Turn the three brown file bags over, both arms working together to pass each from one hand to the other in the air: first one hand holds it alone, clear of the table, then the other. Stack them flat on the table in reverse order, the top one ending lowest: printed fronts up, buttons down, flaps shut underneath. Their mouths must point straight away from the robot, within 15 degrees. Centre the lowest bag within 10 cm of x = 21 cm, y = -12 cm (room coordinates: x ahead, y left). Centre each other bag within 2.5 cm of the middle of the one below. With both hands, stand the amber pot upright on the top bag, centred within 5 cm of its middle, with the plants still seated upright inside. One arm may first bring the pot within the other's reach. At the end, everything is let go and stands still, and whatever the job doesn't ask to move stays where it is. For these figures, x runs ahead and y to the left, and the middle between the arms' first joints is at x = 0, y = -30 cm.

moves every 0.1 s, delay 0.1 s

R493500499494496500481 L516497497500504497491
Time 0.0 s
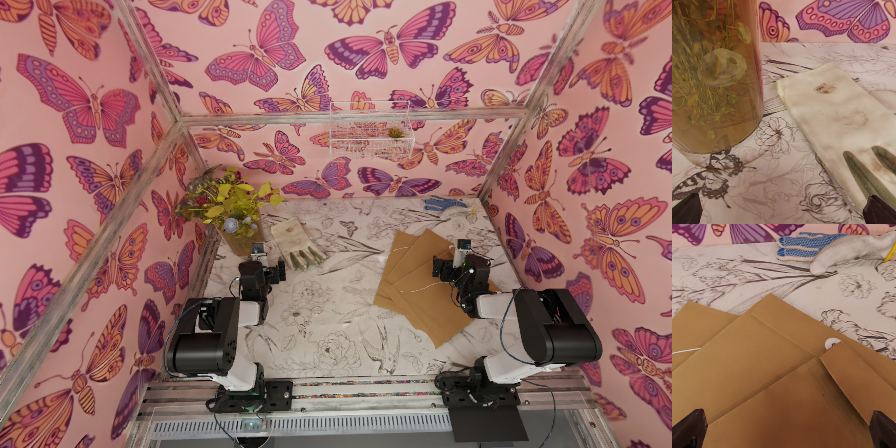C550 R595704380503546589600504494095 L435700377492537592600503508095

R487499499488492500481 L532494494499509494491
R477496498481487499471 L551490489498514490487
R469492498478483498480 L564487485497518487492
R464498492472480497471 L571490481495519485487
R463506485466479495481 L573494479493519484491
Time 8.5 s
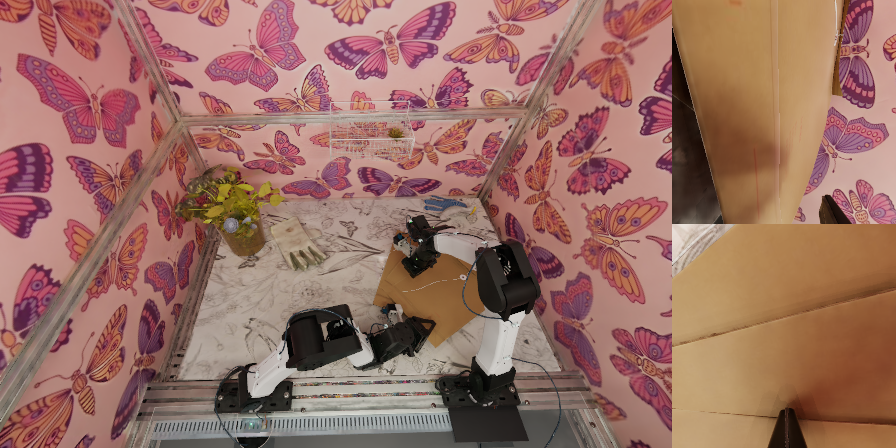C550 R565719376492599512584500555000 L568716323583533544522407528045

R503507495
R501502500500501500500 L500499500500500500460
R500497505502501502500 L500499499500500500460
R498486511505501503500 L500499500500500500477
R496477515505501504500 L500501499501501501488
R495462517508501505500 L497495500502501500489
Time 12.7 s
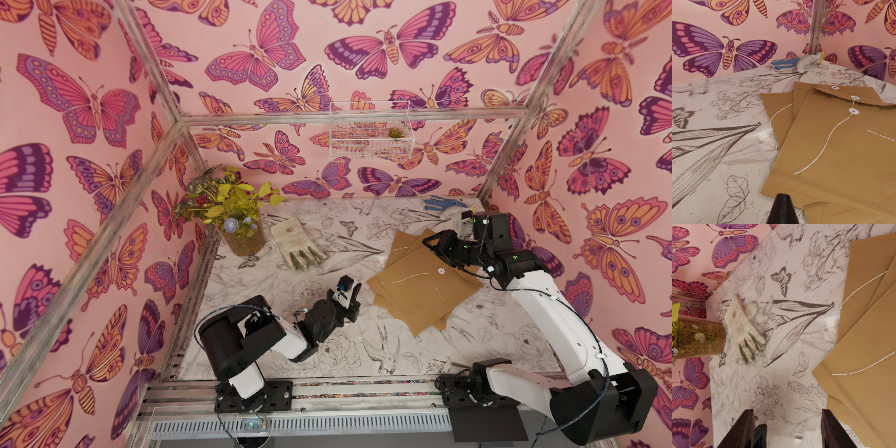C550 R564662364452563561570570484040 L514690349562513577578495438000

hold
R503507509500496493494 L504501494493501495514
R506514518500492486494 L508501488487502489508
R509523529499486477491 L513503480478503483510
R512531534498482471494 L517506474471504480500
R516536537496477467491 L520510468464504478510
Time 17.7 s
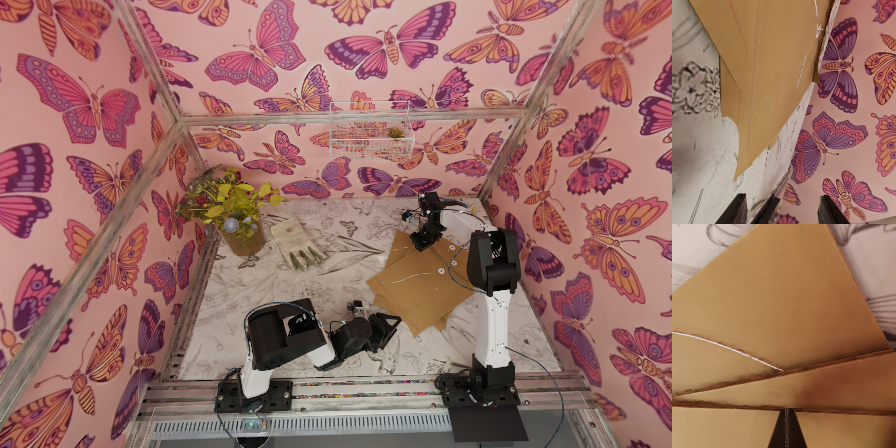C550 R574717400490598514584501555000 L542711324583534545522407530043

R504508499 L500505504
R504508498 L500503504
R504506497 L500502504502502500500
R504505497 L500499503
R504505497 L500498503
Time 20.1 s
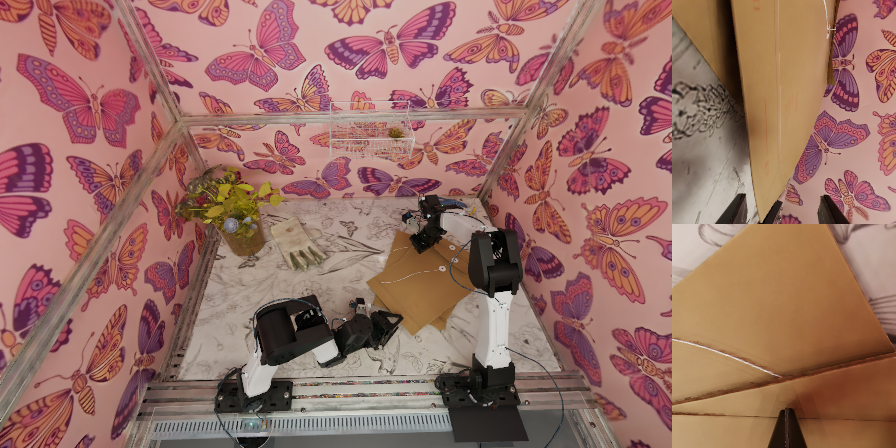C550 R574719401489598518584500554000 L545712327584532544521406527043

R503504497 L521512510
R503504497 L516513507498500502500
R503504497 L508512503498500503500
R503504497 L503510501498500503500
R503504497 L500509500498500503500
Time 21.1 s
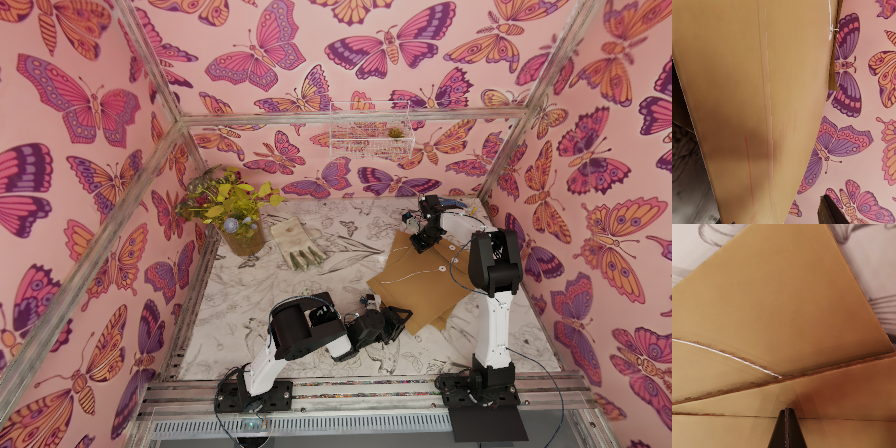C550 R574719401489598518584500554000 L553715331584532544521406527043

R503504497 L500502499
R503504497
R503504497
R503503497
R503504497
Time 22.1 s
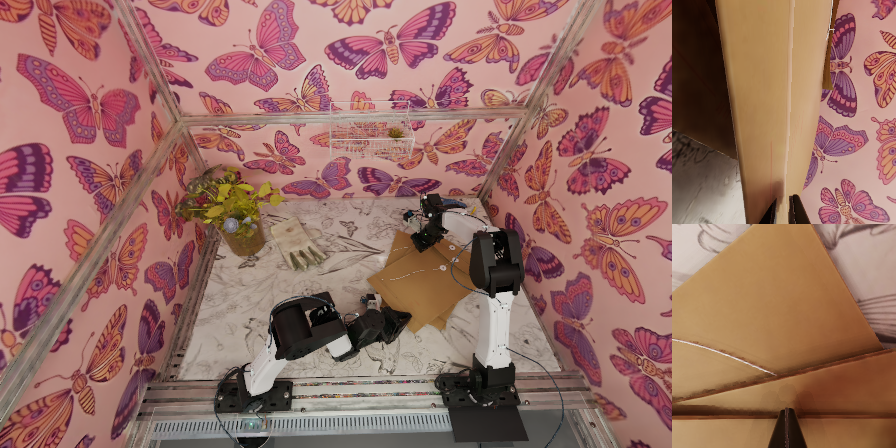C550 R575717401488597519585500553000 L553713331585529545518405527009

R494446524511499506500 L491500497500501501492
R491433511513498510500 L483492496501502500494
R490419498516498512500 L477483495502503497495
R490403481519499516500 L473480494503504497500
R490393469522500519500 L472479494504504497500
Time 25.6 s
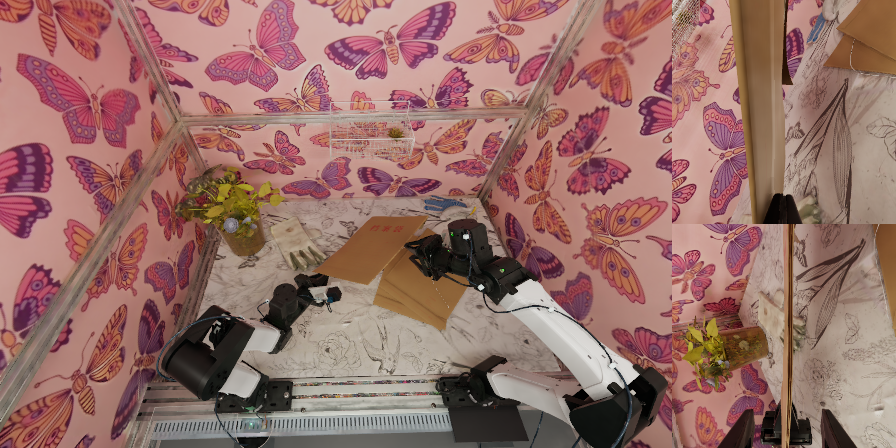C550 R549659356448559561540580456040 L491685358560512579539582458003

R500502500 L500502500
R500502500 L499503500
R500502500 L500503500
R500503500 L500503500
R500503500 L500503500
R500503500 L500503500
R500503500 L500503500
R501502499 L500503500
L500503500
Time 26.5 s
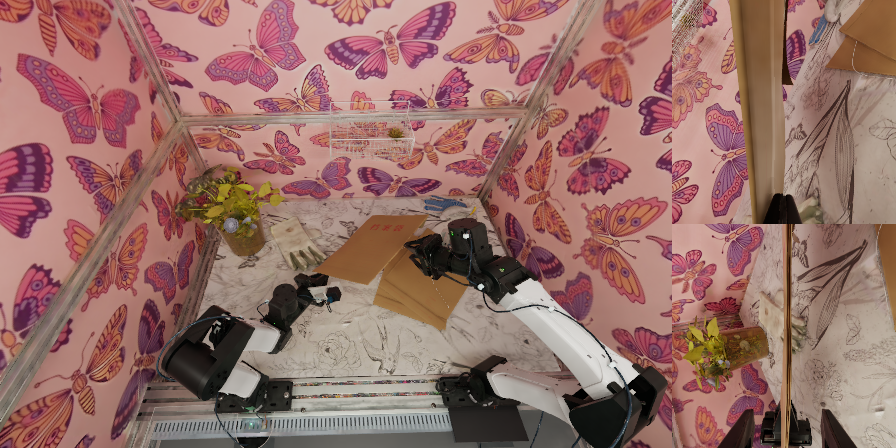C550 R548659357448559561541580457040 L491684358560511579540582458003

L500503500
R493504510501499502500 L500502500
R486507521502498505500
R480517532502497505500
R477525536501497506500
R482526531499498505500
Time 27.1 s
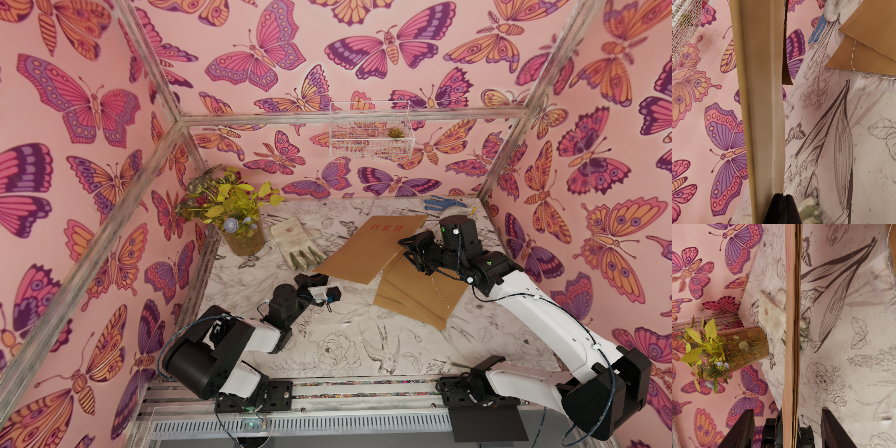C550 R544663363446559559541580457040 L491685358560511579540582458003

R488525523498498504500
R494515513499499503500
R498508505
R499504501500500502460
R500505500500500501460
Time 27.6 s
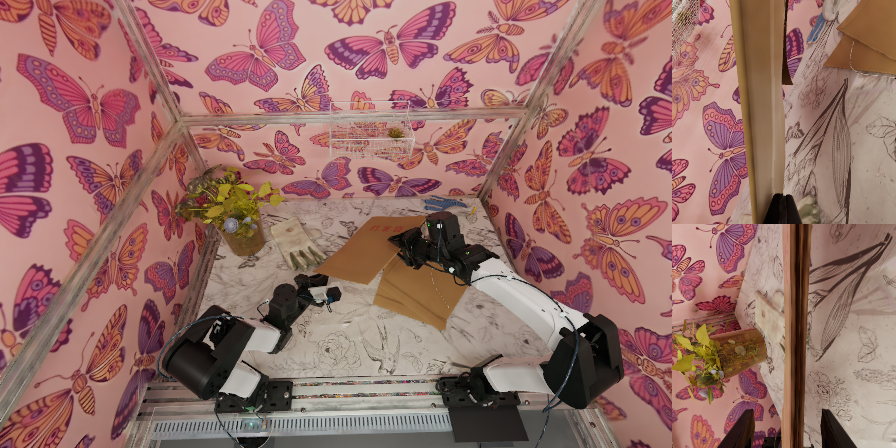C550 R540669370443560557540580456028 L491685358560512579540581457003

R501506500499500501483
R500505500
R500505500
R500504500
R500503500 L501500500501500501528
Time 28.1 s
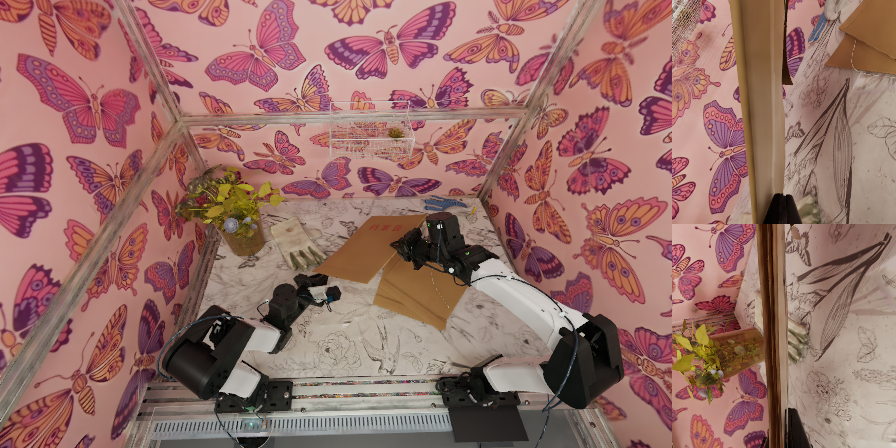C550 R541670369443560557540580455003 L490685359560512579540581457003

L501499500501500501528
L500499500501500500519
hold
hold
hold
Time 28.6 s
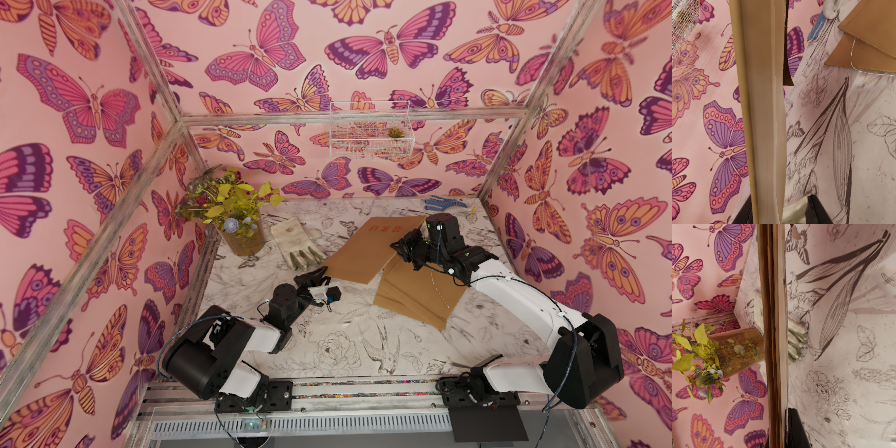C550 R541671369443560556539580455003 L490685359560512579540581458029

L494498492498500500500
L488497484495500499500
L480495473490499498500
L475498467484498498500
R495496499505498502497 L472504469476496496500
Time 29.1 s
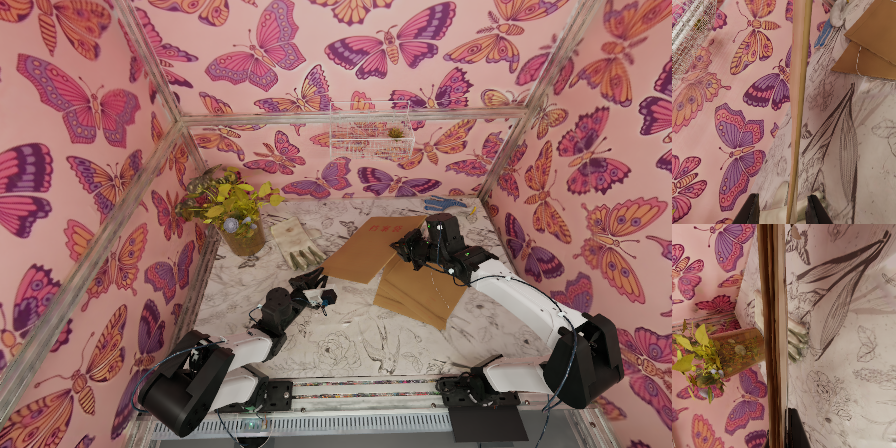C550 R540670369442559556538581455003 L487679353560509580542581459029

R492494497510496503497 L471510474469494493500
R484493488516492507497 L470515478460489488500
R478487480521488510497 L470509479455485482500
R471483471524483513497 L469501479453480476500
R467482468526481515497 L466498479452475473500
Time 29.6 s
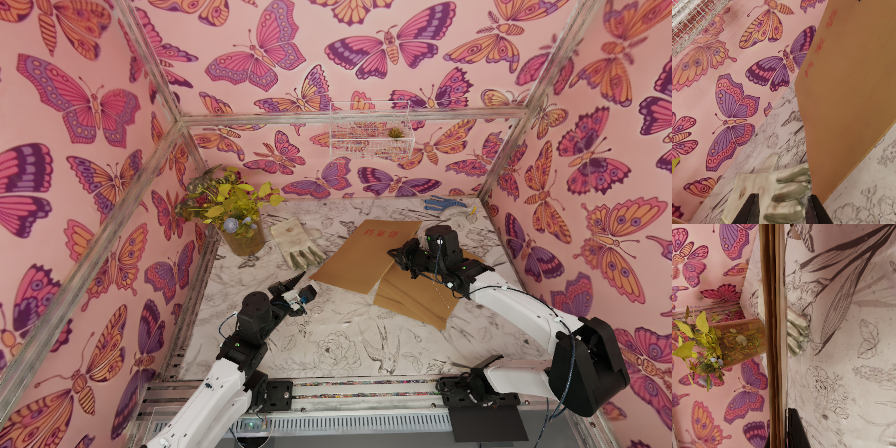C550 R537676365436552557537586463003 L475669345554518582560560448029

R466486468523481515497 L467500480455473472500
R467489468520482514497 L468500481459472472500
R467489472517482514497 L473503484467476477500
R467490475516482513497 L478503487474479482500
R465498476513481512497 L486506490482486489500
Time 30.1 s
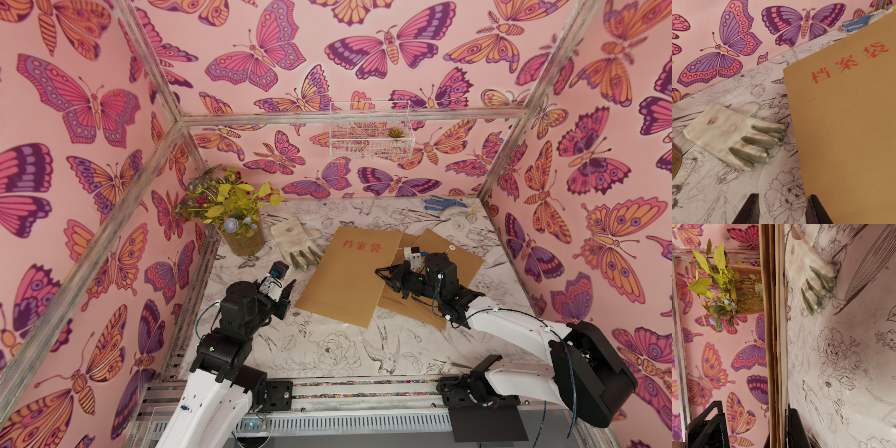C550 R527680352419533548530594485003 L464663340540537584587513453029

R464506474511480511497 L492507493488491494500
R465512473509479511497 L494505496492495497500
R466514473509479510497 L495502498495496499500
R470513476507482509497 L496499499497497499500
R472512478506483508497 L497497499
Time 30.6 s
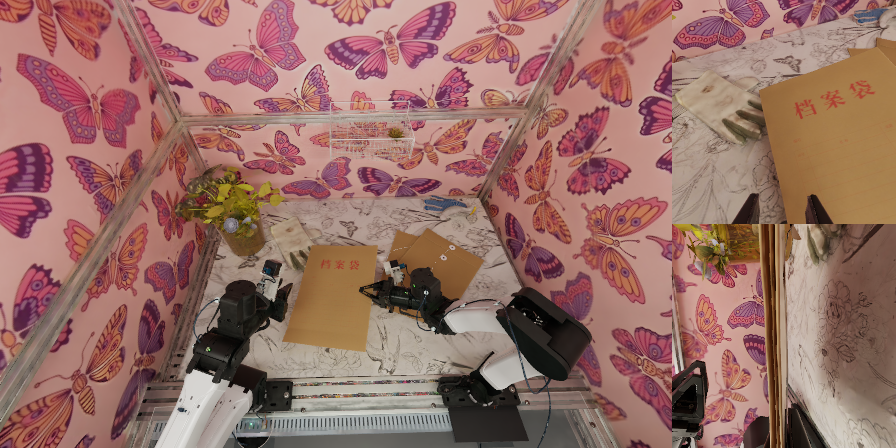C550 R515693343408526529525597493003 L462666338537545582591501459029

R479508483505487506497 L498496500
R485508487503491504497 L498497500
R489498492503494504497
R492493495504496504497
R494491496504497503497
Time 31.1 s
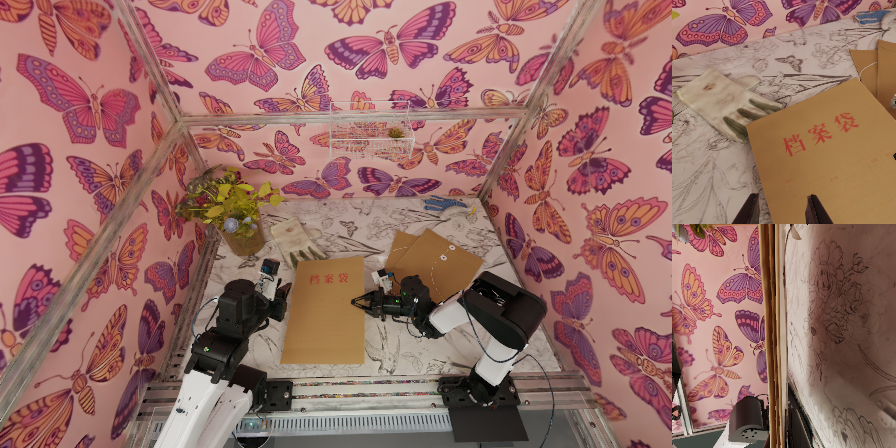C550 R510701339405525519524597494003 L462665338536545582592500460029

R494492497503497503498
R495494496502497502497
R495494496502497502498
R495495497502497501498
R496496498
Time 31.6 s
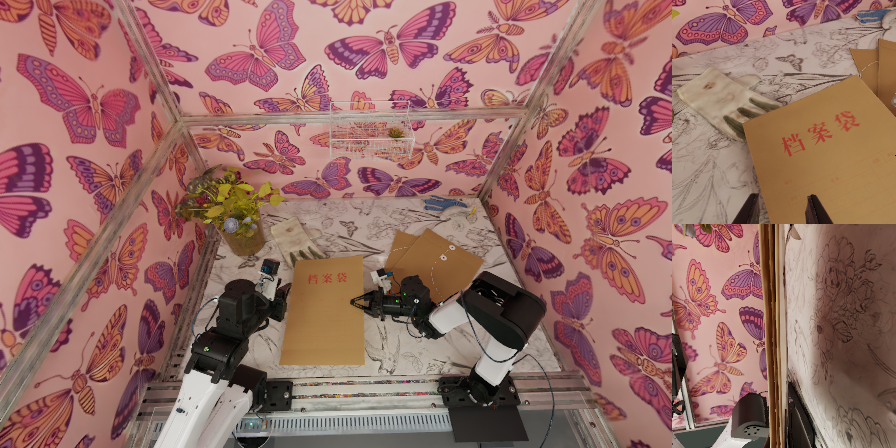C550 R509700338404522517522598497003 L462665338535546582592500460029

R498497500
R499498501
hold
hold
hold
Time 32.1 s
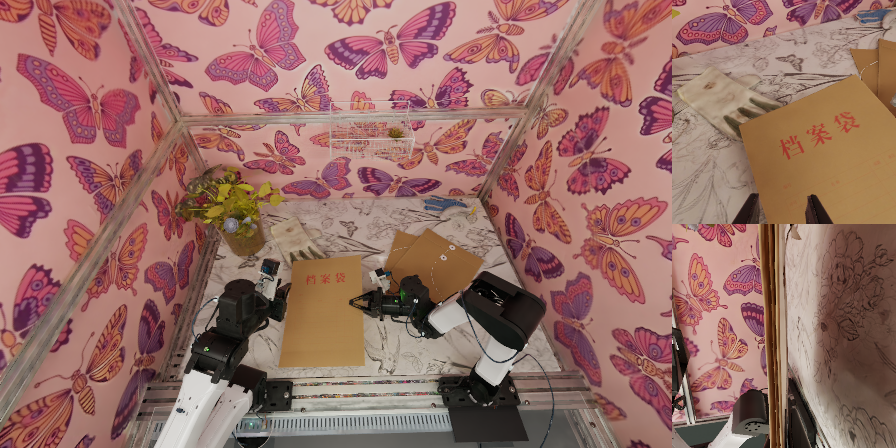C550 R509699338404521516521598498003 L462665338535546582592500460029

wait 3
R497506501
R495512501499499499498
R493518501499499498498
R492520500499498498498
R494517499500499498498
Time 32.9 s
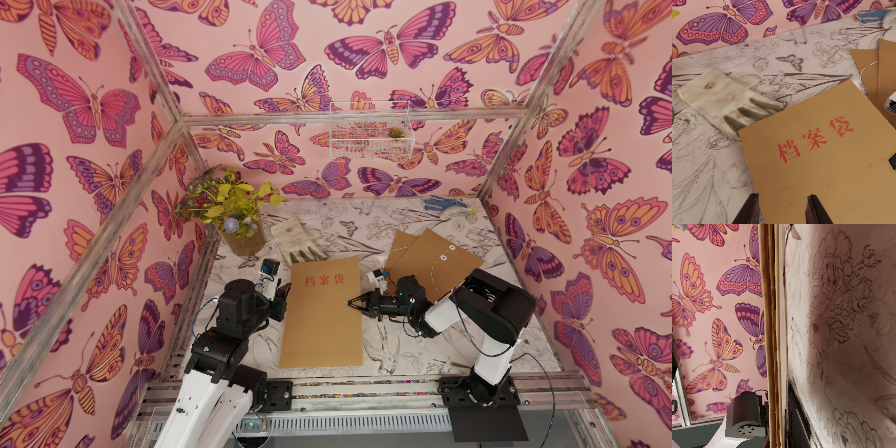C550 R507703338404524515523597497003 L462665338535546582592500460029

R495514500
R497510500502500499498
R498508501
R499504502502501499517
R499503502502501500517
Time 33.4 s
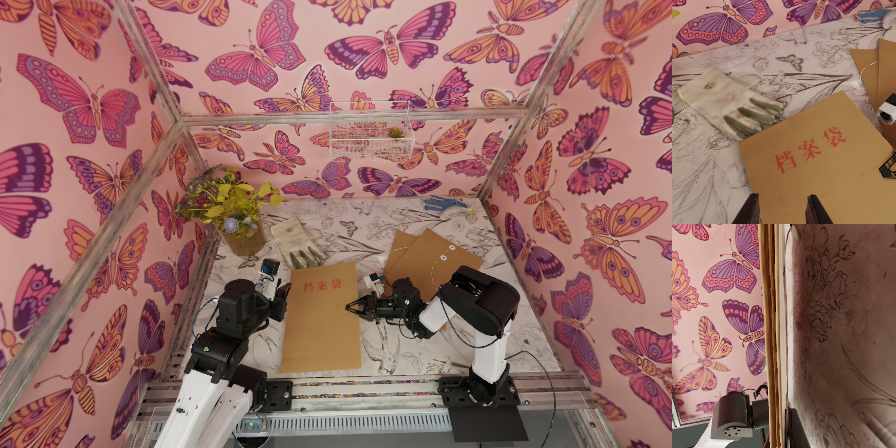C550 R506708337404526513526597497005 L462665338535546582592500460029

R500502502501501500513
R500503501
R500504501
R500504501
R501510501500501496500
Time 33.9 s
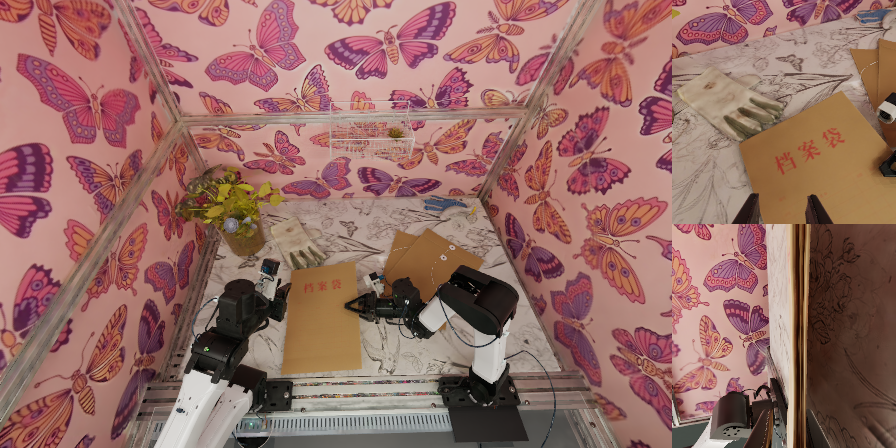C550 R506708338404525513525597498019 L462665338535546582592500460029

R501514501500501493500
R502524500500501488500
R504534499499501483500
R507536498498501481500
R509536498497501481500
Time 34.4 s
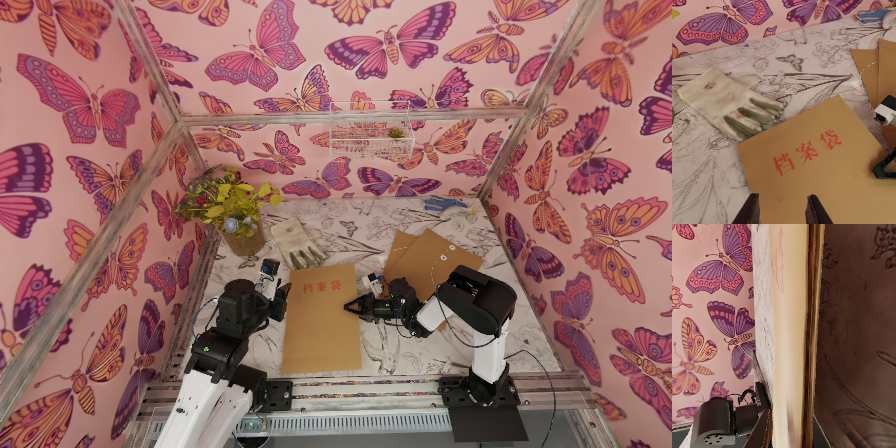C550 R505712338407533514533594501019 L462665338535546582592500460029

R515527498497501484500
R519518497497500487500
R527510497498500490500
R532503498499500493500
R536497497498500496500
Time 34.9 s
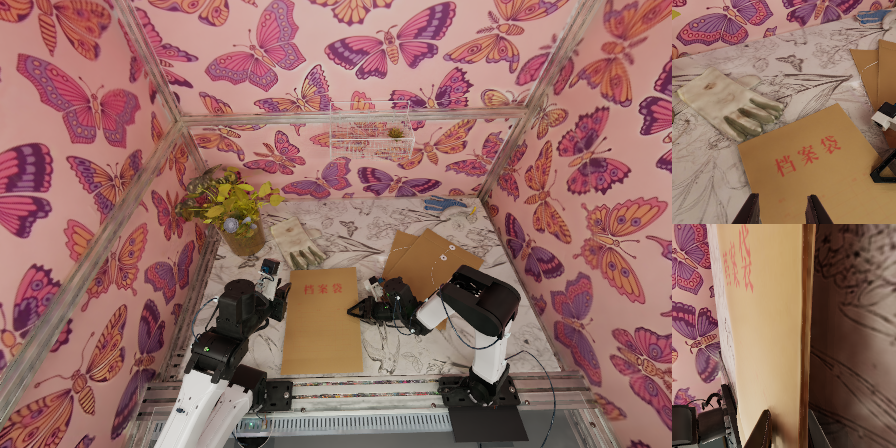C550 R510719338413547514547588500019 L462665338535546582592500460029

R535494493497499497500
R524495491497498498500
R514498489497498498500
R508504488495497498500
R508507489495498498500
